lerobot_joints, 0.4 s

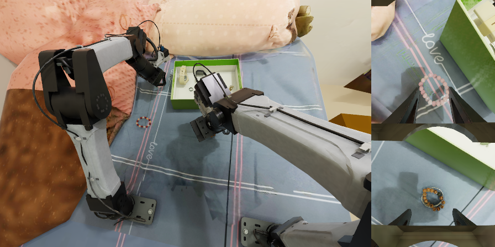R joints 37 98 63 -37 0 2, 293 -5 66, 25 19 -95, 58 -81 -2, 81. L joints 5 131 103 -46 13 33, 503 234 32, 28 -21 -94, -50 -87 4, 54. Camera 64 -5 565, 41 15 -90, 17 -98 -8
{"right_j1.pos": 37.4, "right_j2.pos": 98.5, "right_j3.pos": 63.4, "right_j4.pos": -36.9, "right_j5.pos": -0.2, "right_j6.pos": 2.1, "right_grip.pos": 88, "left_j1.pos": 5.0, "left_j2.pos": 131.4, "left_j3.pos": 102.8, "left_j4.pos": -46.2, "left_j5.pos": 13.2, "left_j6.pos": 32.6, "left_grip.pos": 59}

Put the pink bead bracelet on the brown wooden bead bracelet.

{"right_j1.pos": 34.5, "right_j2.pos": 91.3, "right_j3.pos": 67.2, "right_j4.pos": -45.8, "right_j5.pos": 0.1, "right_j6.pos": 2.4, "right_grip.pos": 89, "left_j1.pos": 7.6, "left_j2.pos": 117.1, "left_j3.pos": 90.6, "left_j4.pos": -48.6, "left_j5.pos": 16.2, "left_j6.pos": 42.0, "left_grip.pos": 54}
